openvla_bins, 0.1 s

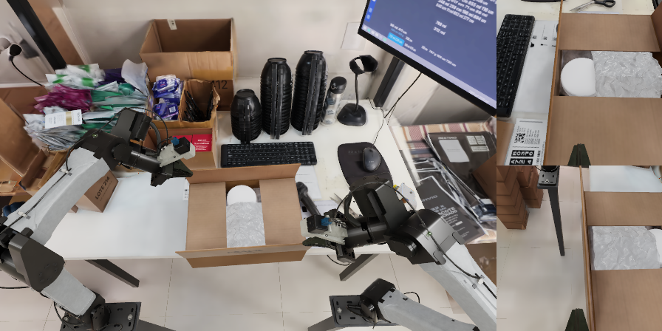R 135 175 639, -77 34 54, -1 -86 51, 0. L -163 23 769, 76 32 57, 9 82 -57, 0. Camera 911, -1 -55 -83

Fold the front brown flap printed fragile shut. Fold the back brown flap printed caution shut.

129 131 136 129 129 130 0 128 121 136 129 128 128 0
